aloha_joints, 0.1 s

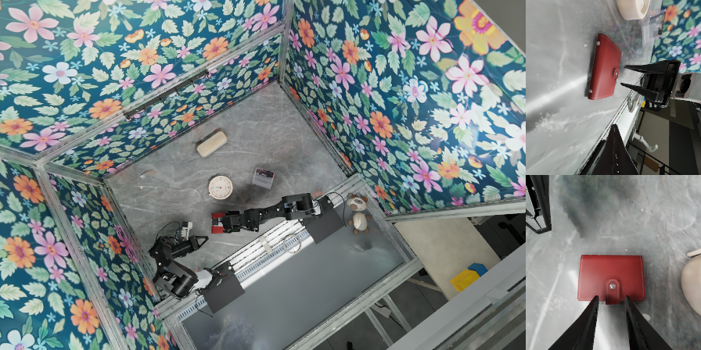R joints 67 108 62 -4 5 5, 197 118 42, 32 54 -78, 87 -50 1, 37. L joints 21 99 46 -74 49 46, 178 237 74, -12 -84 -53, -8 -53 85, 0. Camera 51 -19 1388, 18 -12 -98, -54 -84 0
[0.362, 1.726, 0.799, -1.288, 0.847, 0.801, 0.00, 1.177, 1.893, 1.084, -0.074, 0.094, 0.080, 0.39]

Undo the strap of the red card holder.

[0.362, 1.726, 0.799, -1.288, 0.847, 0.801, 0.00, 1.171, 1.925, 1.096, -0.027, 0.091, 0.074, 0.38]
